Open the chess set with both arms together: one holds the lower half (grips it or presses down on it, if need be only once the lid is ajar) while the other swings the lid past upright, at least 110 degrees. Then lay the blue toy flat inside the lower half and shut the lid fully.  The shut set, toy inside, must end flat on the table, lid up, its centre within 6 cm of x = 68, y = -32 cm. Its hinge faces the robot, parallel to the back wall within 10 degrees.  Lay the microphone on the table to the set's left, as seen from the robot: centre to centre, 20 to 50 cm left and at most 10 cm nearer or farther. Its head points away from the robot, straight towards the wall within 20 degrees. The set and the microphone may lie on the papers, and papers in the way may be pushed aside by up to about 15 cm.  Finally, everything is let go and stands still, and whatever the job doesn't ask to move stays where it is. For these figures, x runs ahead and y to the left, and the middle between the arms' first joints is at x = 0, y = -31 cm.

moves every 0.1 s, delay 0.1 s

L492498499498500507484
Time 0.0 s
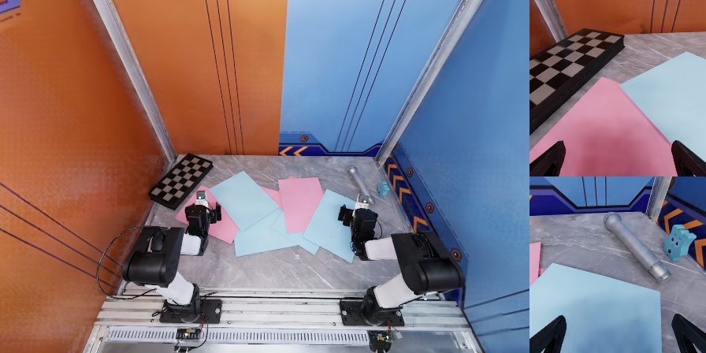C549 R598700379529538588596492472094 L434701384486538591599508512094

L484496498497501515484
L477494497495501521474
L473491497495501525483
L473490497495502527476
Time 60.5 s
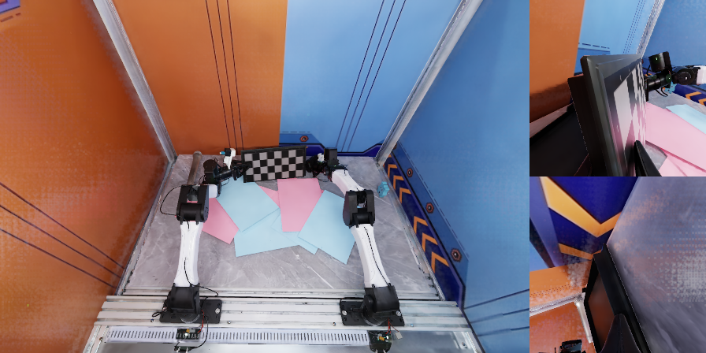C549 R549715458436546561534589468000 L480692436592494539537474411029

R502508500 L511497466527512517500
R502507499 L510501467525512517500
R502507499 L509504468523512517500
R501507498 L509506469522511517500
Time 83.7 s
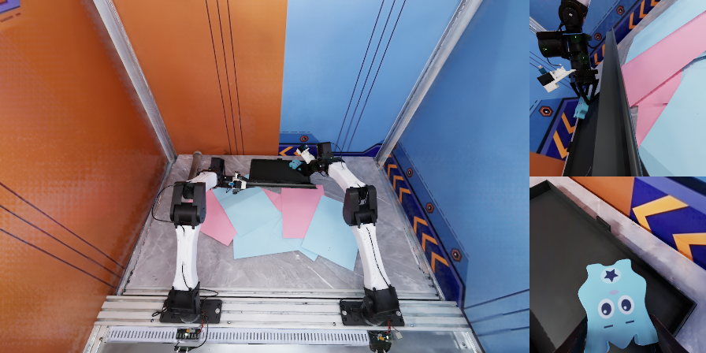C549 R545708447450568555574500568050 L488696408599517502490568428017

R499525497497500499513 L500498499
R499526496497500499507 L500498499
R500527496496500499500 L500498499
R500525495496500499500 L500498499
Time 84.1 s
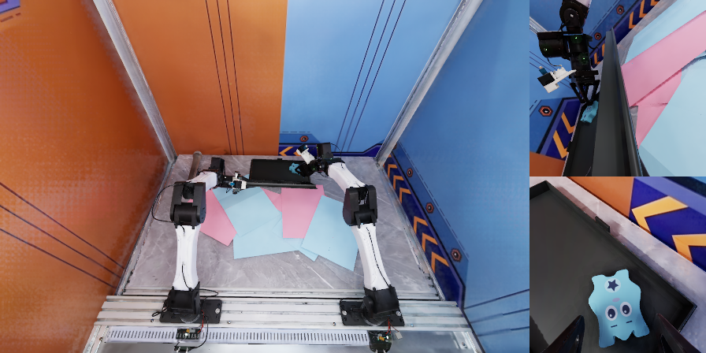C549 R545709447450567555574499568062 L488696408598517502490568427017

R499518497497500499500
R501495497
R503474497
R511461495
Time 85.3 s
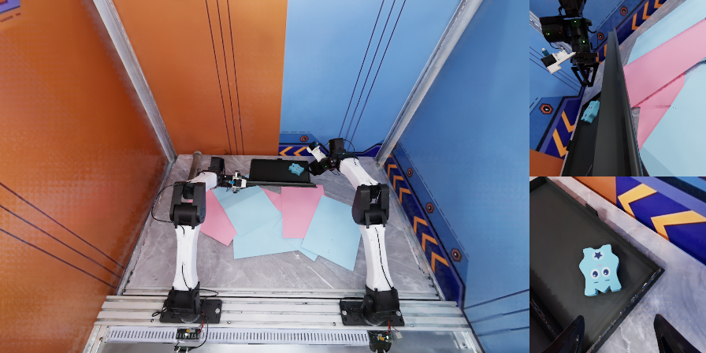C549 R558701441453571552575502566062 L488695409599516503492565425017

R522451477509494506506 L501493507491496497500
R521450471511493509506 L501492509489495497500
R514454476511493508500 L500494507491495497500
R512450479515493509506 L500492510488494497500
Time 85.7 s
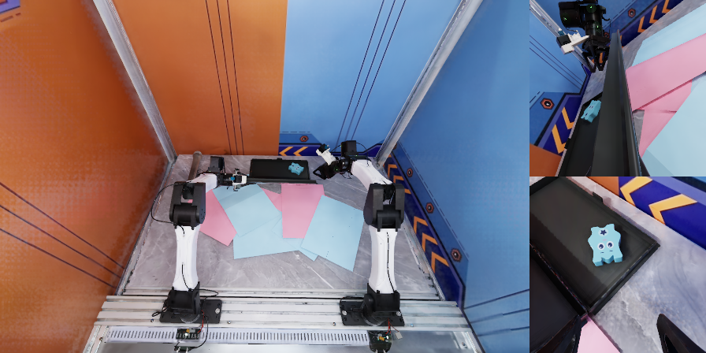C549 R566698432449570550574506567067 L489693411599513505496559419017

R509450478519492511506 L500490511486493496500
R509454467518490513508 L500487515482492495509
R512451467520490514506 L500486516480490494500
R513447469523490514509 L500485519477491492500
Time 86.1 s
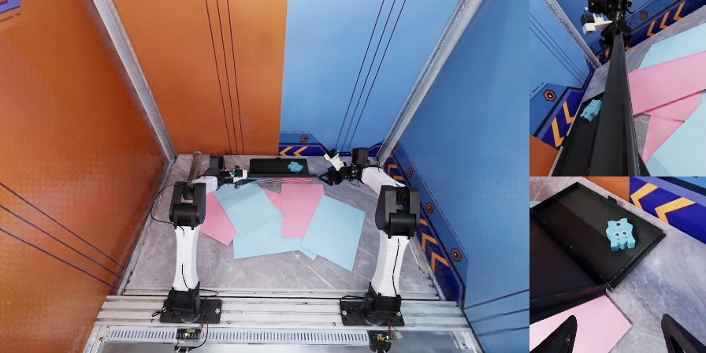C549 R570694422440561552570508571076 L489691414599511509502548413018

R511448467523489514506 L500485521476491491500
R505452479520491510500 L500487522476493489500
R500458490516493507500 L500488524477495487500
R497463498512494504500 L500489525478496486500
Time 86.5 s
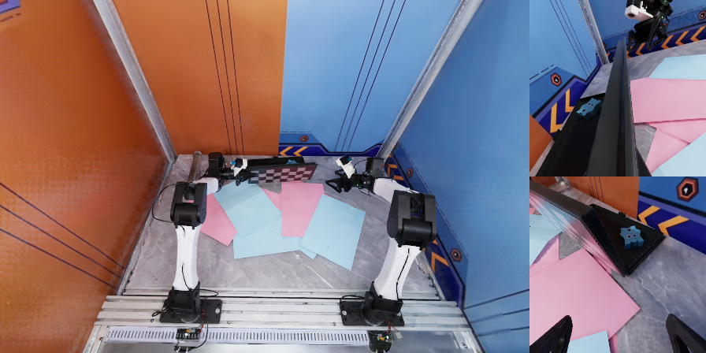C549 R575689414432547556566506575083 L490688420599507515513524404019

R497469497509496502500 L500488524479497486500
R497472496507496502500 L500490524479497486500
R498473496507497501500 L500492525480496487500
R499476497506498501500 L500493526480496488514
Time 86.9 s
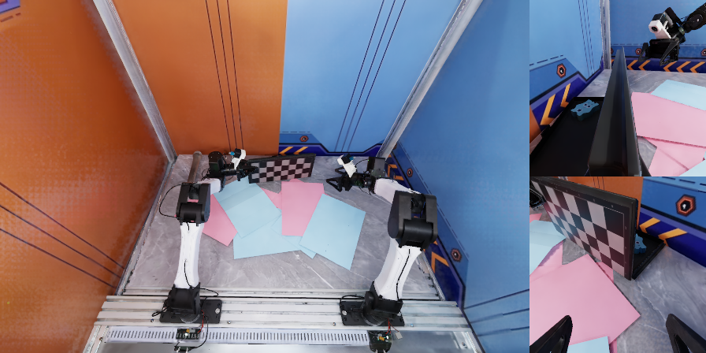C549 R574686414429543556564504577083 L490686428599500517517496402018

R499484498504499500500 L500494526481495488507
R500494499 L501495526482495489511
R501502500 L501495524483495489506
R502504500 L501496523484495490505
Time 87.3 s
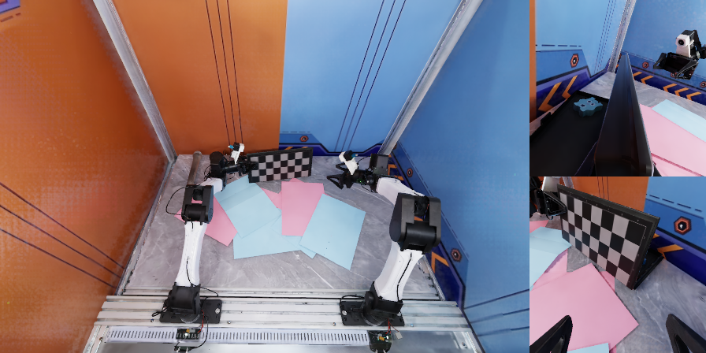C549 R574679413428539557562500578083 L490688436597495523520467408032

R501504500 L502499522484494490500
R501504500 L502503522483494491500
R501504500 L502503522484494491500
R501504500 L502505522484493492500
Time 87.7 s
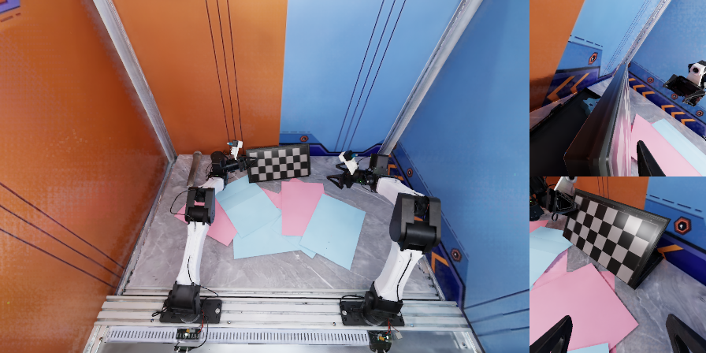C549 R574679413428539557562500578083 L489690444595494532523443421034

R501504500 L502506521485492493500
R501504500 L503507519486491494500
R501504500 L504507518487491494500
R501503500 L505508517488490496500
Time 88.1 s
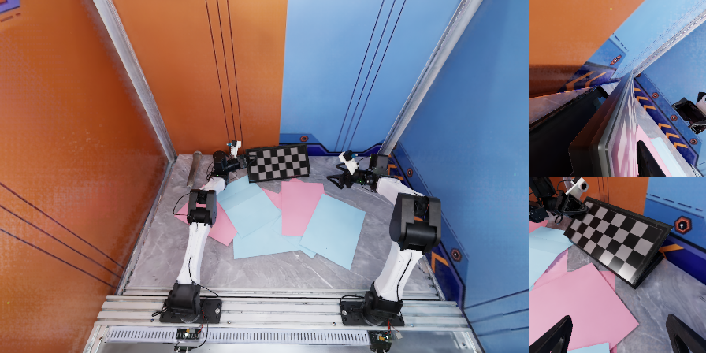C549 R574679413428539557562500578083 L488696452590497543525423441034

R501503500 L505508517488489498500
R501503501 L506509515490488501500
R501503501 L506508514491488504500
R501503501 L506505514492488506500
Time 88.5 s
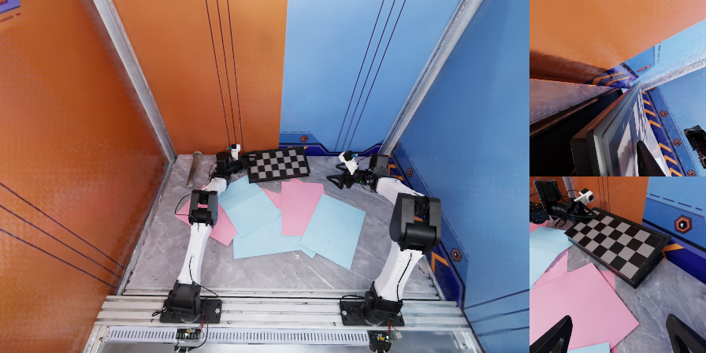C549 R574680413428539557562500578083 L487704457584508554530411465034

R501502500 L507508514490487508500
R501502500 L501507511492489509500
R500502500 L495507507495492510500
L490507504497495510500
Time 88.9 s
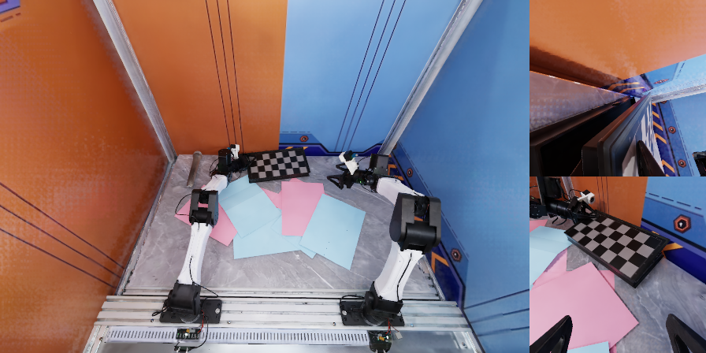C549 R574680413428540557562500578083 L486706460577519561537409482034

L485508504498496510500
L482509504498497509500
L480511504497497509500
L476511504499497509500
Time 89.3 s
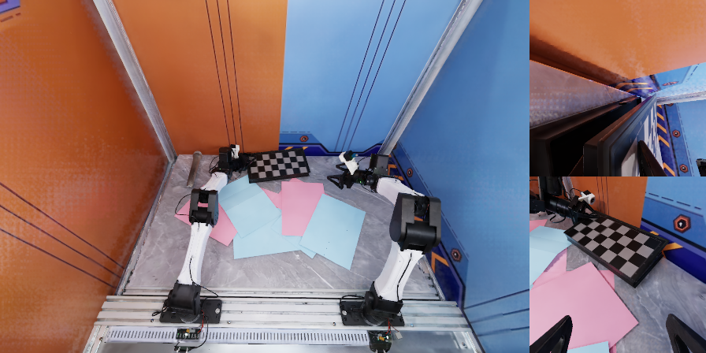C549 R574680413428540557563500578083 L485707460575527561540409490036

L471511505501497509500
L467510507503497508500
L462509507504497509500
L457503508506498508505
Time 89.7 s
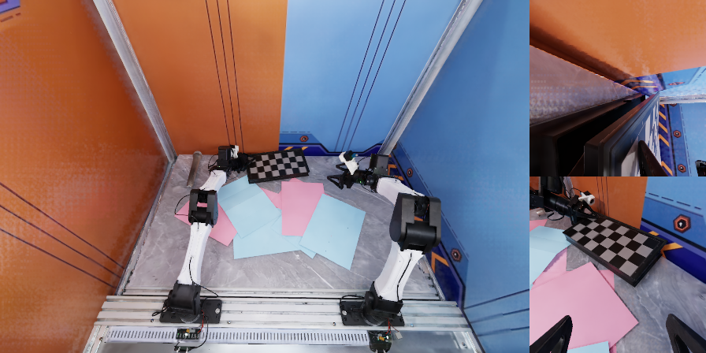C549 R574680413428540557563500578083 L484708459574532559542409497036

L454498508508498507505
L462486498509498506500
L478475486509500505500
L492465478509501504500
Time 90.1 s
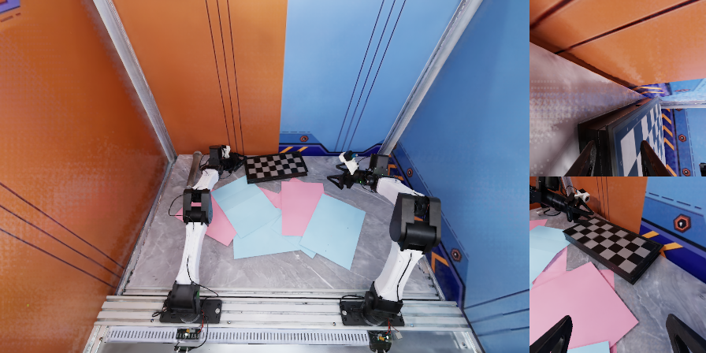C549 R574680413428540557563500578083 L471711459570538560545411503040

L502442484516503503500
L503438490519504503500
L504443499520504503500
L504447500519504503500
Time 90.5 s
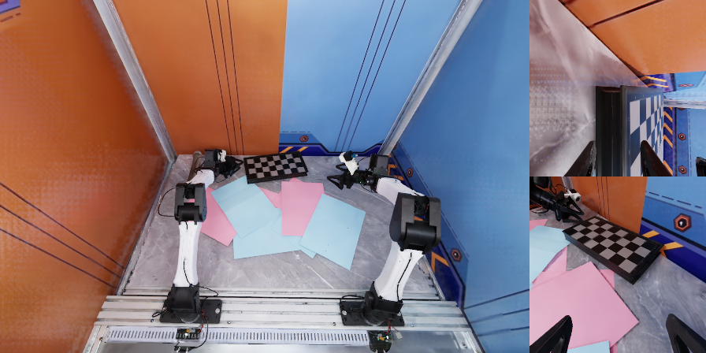C549 R574680413428540557563500578083 L468707451569542559546412509041

L505452499518504503500
L505456497517504503500
L505455499518504502500
L504454501518504502500
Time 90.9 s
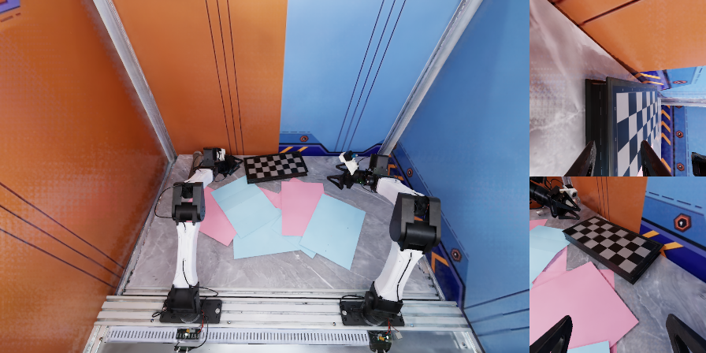C549 R574680413428540557563500578083 L468704448569542559547412508041

L504454501518504502500
L505454500518504502500
L506454500518504502500
L506456502518504502500
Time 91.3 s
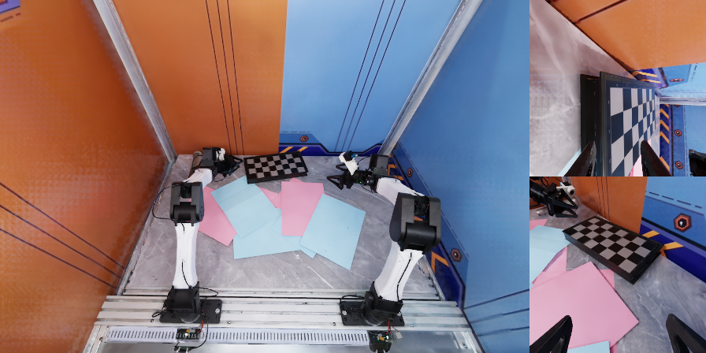C549 R574680413428540557563500578083 L468701447569542560547412508041

L505458504518504502500
L505461505517504502500
L505464505517504502500
L505464505517504502500
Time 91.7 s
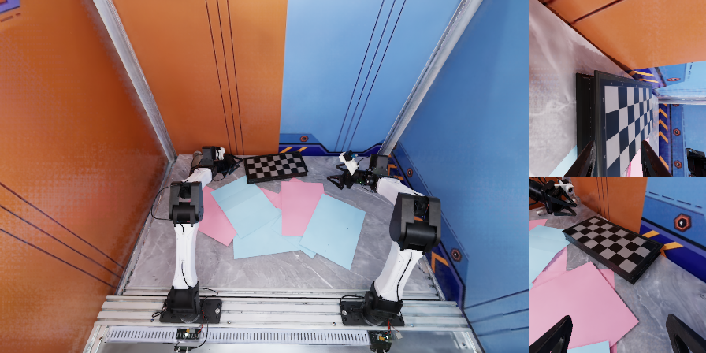C549 R574680413428540557563500578083 L468700446569541560546412507041

L505464505517504502500
L504466505516504502500
L504471505513503502500
L503482503509502501500
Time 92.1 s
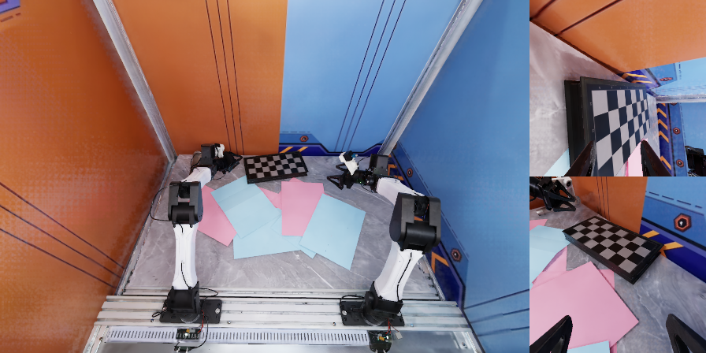C549 R574680413428540557563500578083 L468694447569537562548412499041

L502493502505501500500
hold
L501503500
L501504500
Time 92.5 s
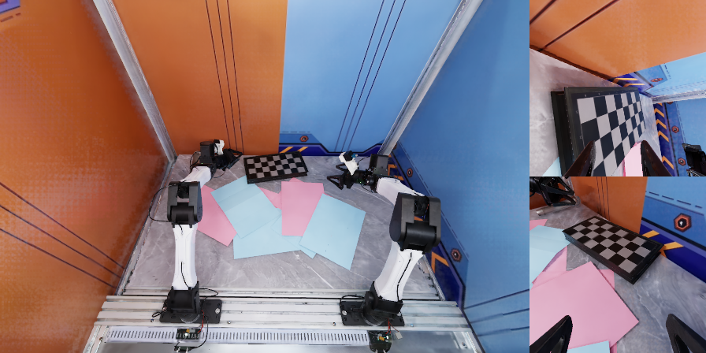C549 R574680413428540557563500578083 L468690448570533564548413492041

L501504500
L501505499
L501505499
L501504500
L500502500
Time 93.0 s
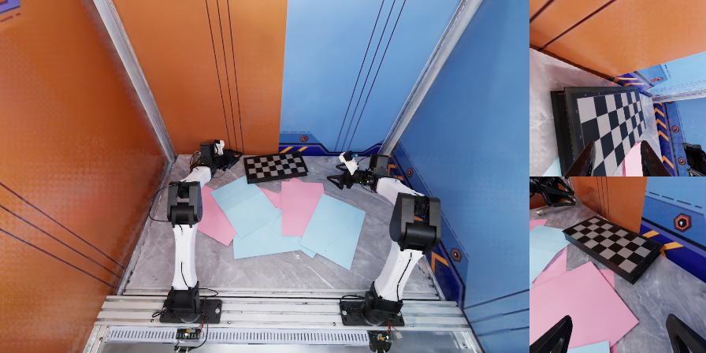C549 R574680413428540557563500578083 L469690448570533564548413492041

hold
L499502501
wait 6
L508503491500498508523
L517504481501495515523
L523505471502493522532
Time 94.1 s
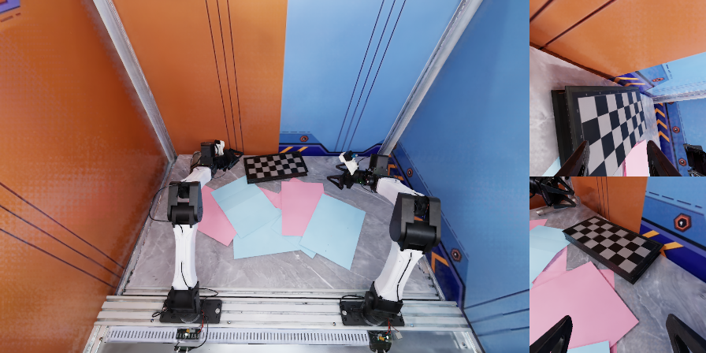C549 R574680413428540557563500578083 L469692447568535564550414494057

L526497469505493526521
L522491473508492529520
L514494476509491530510
L509503477507490531507
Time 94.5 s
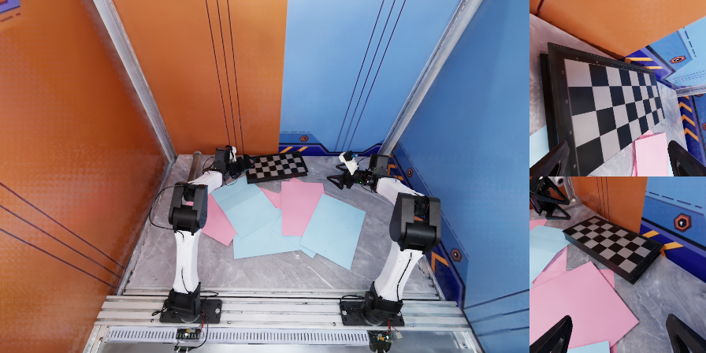C549 R574680413428540557563500578083 L482693435557548566568427494090

L507510476506490531500
L506514476506491531500
L505513475506492532500
L505512476507492532500
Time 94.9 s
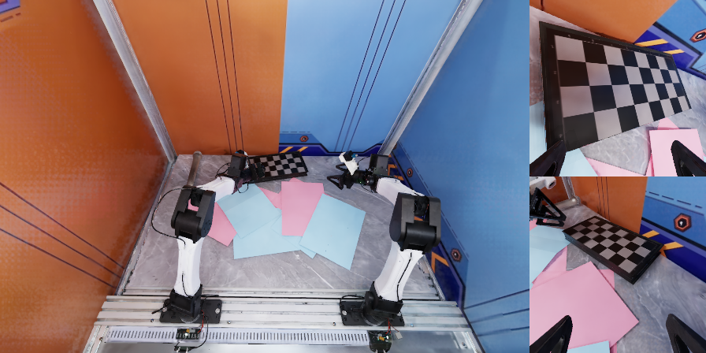C549 R574680413428540557563500578083 L490698426540558571585448495093

L504510477507492532500
L503511477508493531500
L502512478508493531500
L499517487508493529500
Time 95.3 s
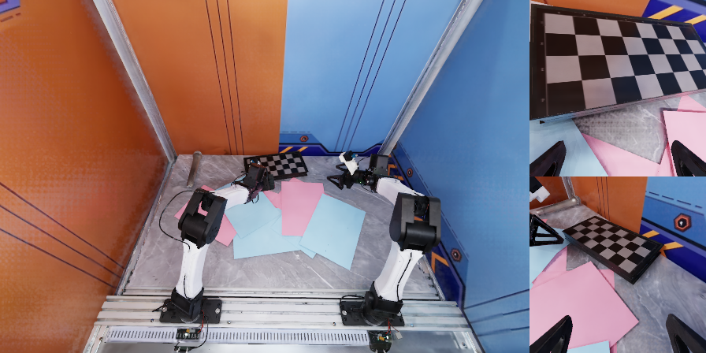C549 R574680413428540557563500578083 L497704417521563574596474494093

L498521497508493526500
L492526511506494519500
L488532521503495513500
L486519526503495508500
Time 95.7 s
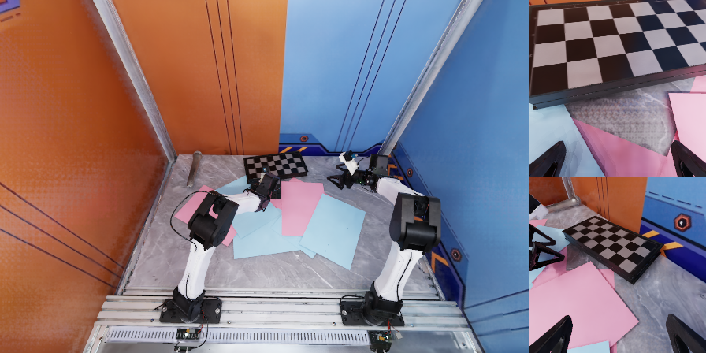C549 R574680413428540557563500578083 L502711414508562578600495494093

L488504529504496505500
L490496527504497503500
L491498525503498503500
L491504521501498504500
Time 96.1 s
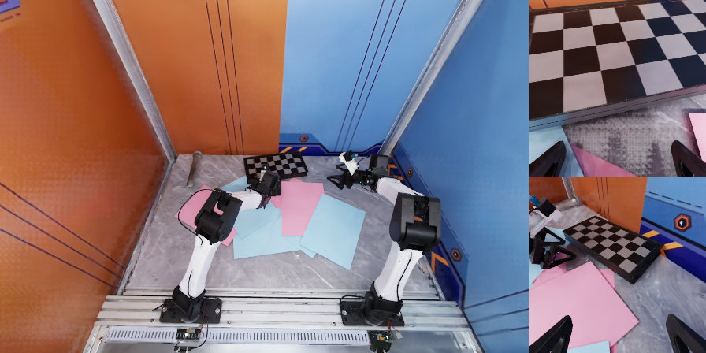C549 R574680413428540557563500578083 L501712422505560580600497497093

L491510520499498504500
L491512518498499505500
L491511518498499504500
L490508521498499504500
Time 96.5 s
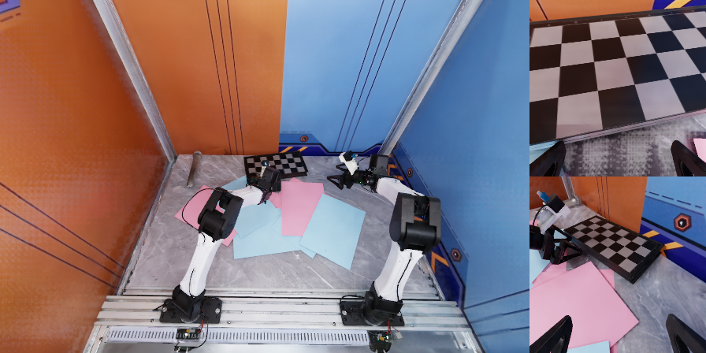C549 R574680413428540557563500578083 L501712428504559581600497497093

L489507523499499503500
L490507523499499503500
L491508521
L492508515
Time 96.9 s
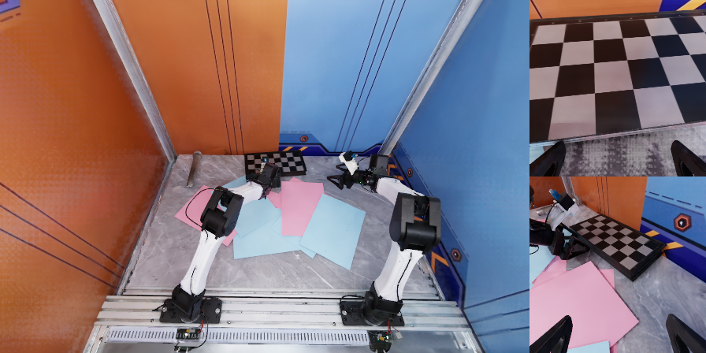C549 R574680413428540557563500578083 L501712434503560580600498498093

L493508509
L493497493
L493487481
L493478470
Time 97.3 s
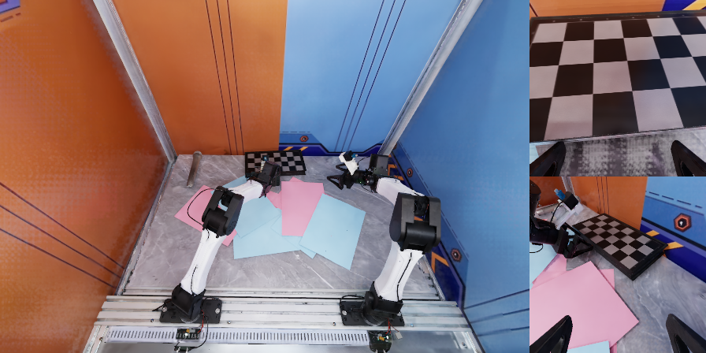C549 R574680413428540557563500578083 L500713435502561579600499498093

L495462466
L498449468504499500500
L499449466504499500500
L496466476503498501500
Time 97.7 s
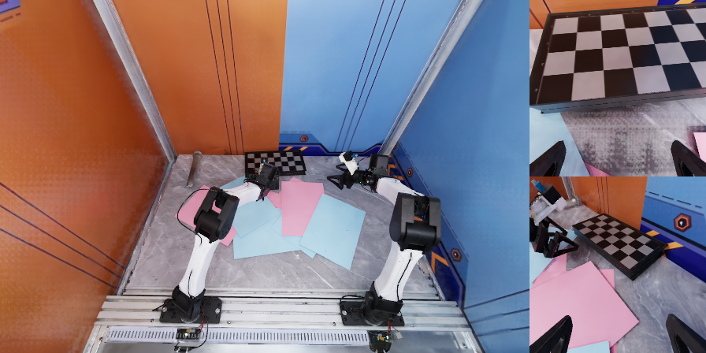C549 R574680413428540557563500578083 L499705425503562579600499496093

L492485486501497502500
L490499494500496503500
L489505494499496503500
L490504495499496503500
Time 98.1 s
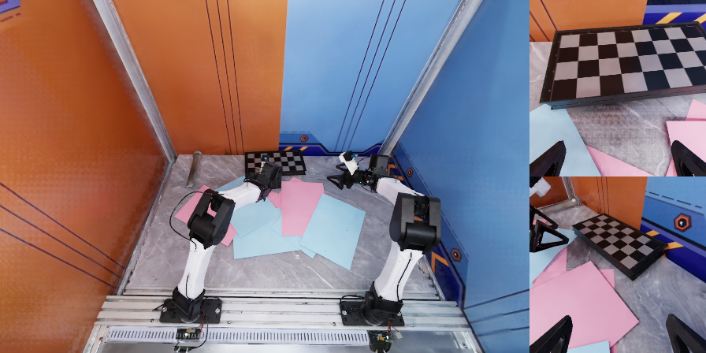C549 R574680413428540557563500578083 L501698421505559580600498495093

L492501497499497502500
L495496499
L498495500
L499494500
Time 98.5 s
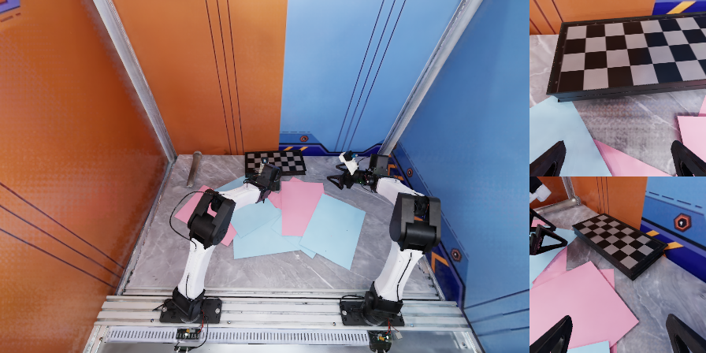C549 R574680413428540557563500578083 L499700420501561579600501498093

L500495501
L501496501
hold
hold
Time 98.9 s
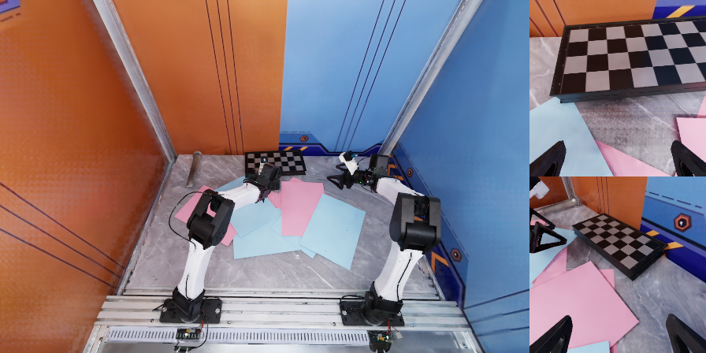C549 R574680413428540557563500578083 L498699420501560580600501498093

hold
hold
hold
hold
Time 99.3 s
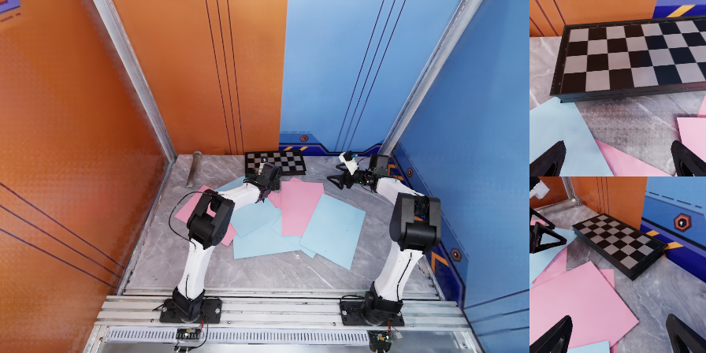C549 R574680413428540557563500578083 L498699420501561580600501498093

hold
hold
hold
hold
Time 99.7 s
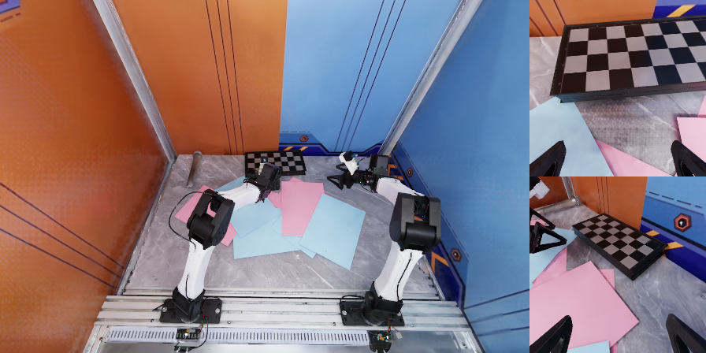C549 R574680413428540557563500578083 L498699420501561580600501498093

hold
hold
hold
